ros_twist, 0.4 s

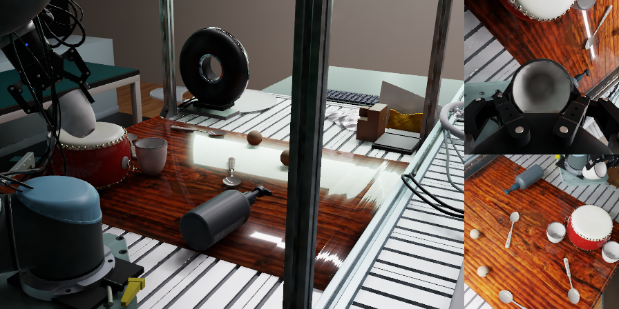R 186 146 210, 26 -42 -87, 76 -47 45, 76. Camera -516 -587 507, 81 45 -37, 49 -87 0

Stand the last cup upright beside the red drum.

twist: {linear: {x: -0.010, y: 0.028, z: -0.114}, angular: {x: 0.48, y: -0.15, z: -0.42}}
gripper: {position: 0.035}
